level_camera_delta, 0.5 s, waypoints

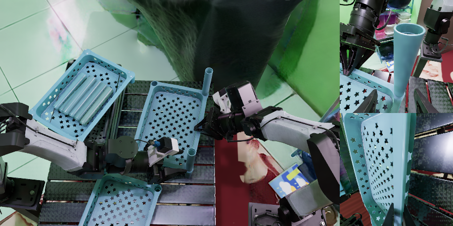R 90 922 440, -70 69 17, 67 72 -15, 11. L 32 880 323, 94 32 13, 15 -3 -99, 53. Camera 988, 0 88 47, 100 0 0

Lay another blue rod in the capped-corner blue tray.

R514520485491501490489 L528469496505505481501
